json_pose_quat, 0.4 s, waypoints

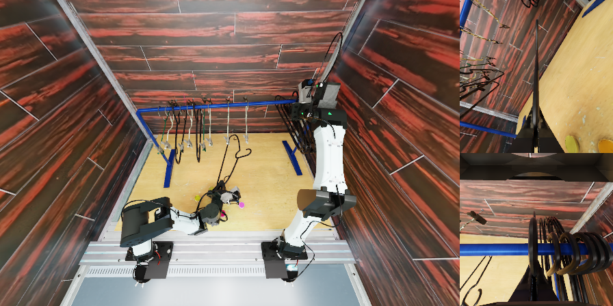R 506 -353 420, 89 8 -45, 10 -100 2, 4. L 276 -21 147, 98 -17 -1, -10 -50 -86, 2. Camera -47 -63 796, 62 0 -79, -1 -100 0
{"right": {"position": [0.506, -0.353, 0.420], "rotation": [0.019, -0.850, -0.045, -0.524], "gripper": 0.004}, "left": {"position": [0.276, -0.021, 0.147], "rotation": [0.295, -0.584, 0.405, -0.638], "gripper": 0.002}}

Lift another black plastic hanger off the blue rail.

{"right": {"position": [0.506, -0.359, 0.392], "rotation": [0.015, -0.867, -0.035, -0.497], "gripper": 0.000}, "left": {"position": [0.276, -0.021, 0.148], "rotation": [0.294, -0.584, 0.404, -0.639], "gripper": 0.000}}
